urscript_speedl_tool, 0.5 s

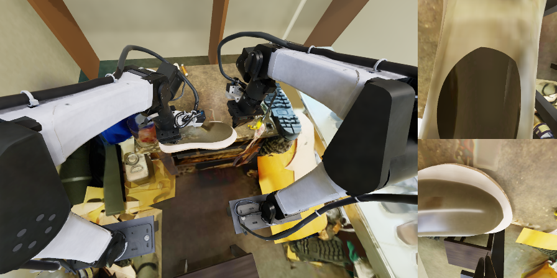R 131 463 269, -15 98 -13, 93 18 31, 0. L -76 492 240, 14 99 4, 24 1 -97, 54. Camera 557, 8 91 42, 100 -9 0

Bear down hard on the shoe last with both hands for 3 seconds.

speedl(in_tool([0.000, 0.013, -0.025, 0.00, 0.00, 0.00]), a=5) # right
rq_move(255) # right
speedl(in_tool([0.028, -0.010, -0.042, 0.08, 0.21, 0.01]), a=5) # left
rq_move(191) # left
